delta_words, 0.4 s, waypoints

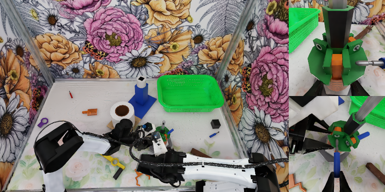R 79 735 313, 3 68 73, 95 -25 19, 10. L 53 786 400, 92 34 19, 20 1 -98, 43. Camera 876, 0 76 65, 100 0 0

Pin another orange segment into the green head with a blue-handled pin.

R left 2 away 4 cw 1 close 10 L left 1 down 3 away 2 cw 1 close 43
